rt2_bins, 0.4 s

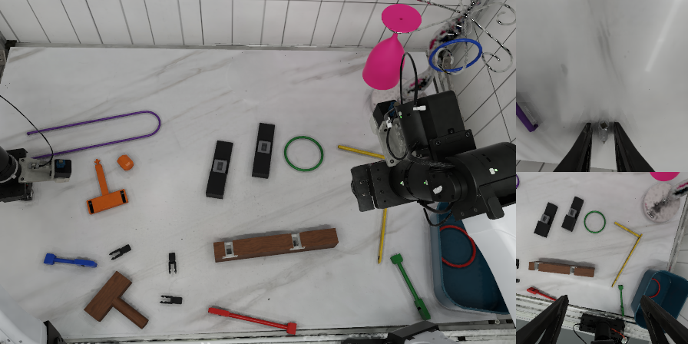R 264 -237 253, 39 6 -92, 22 -98 3, 89. L 349 438 13, 2 1 -100, -98 -17 -3, 27. Camera 0 11 849, 42 -7 -90, -3 -100 6

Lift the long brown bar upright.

0 121 146 97 131 126 186 59 126 127 157 128 129 128 178
